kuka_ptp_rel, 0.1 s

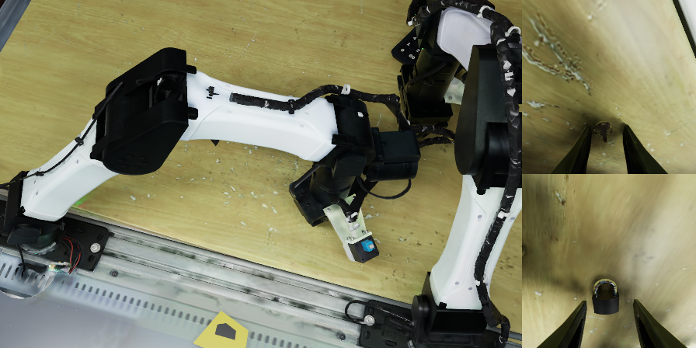R joints 13 114 80 -57 0 86, 348 -220 26, -3 -1 -100, -95 -30 3, 56. L joints -71 133 108 -65 0 66, 152 -108 14, -1 3 -100, -69 73 3, 36. Camera -207 -111 854, 42 12 -90, 27 -96 0

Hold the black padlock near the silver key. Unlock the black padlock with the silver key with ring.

R: PTP_REL {A1 0.01, A2 0.37, A3 -0.58, A4 1.01, A5 0.00, A6 0.00}
R: GRIP(56.0)
L: PTP_REL {A1 0.00, A2 0.17, A3 0.09, A4 -0.02, A5 0.01, A6 0.02}
L: GRIP(36.0)
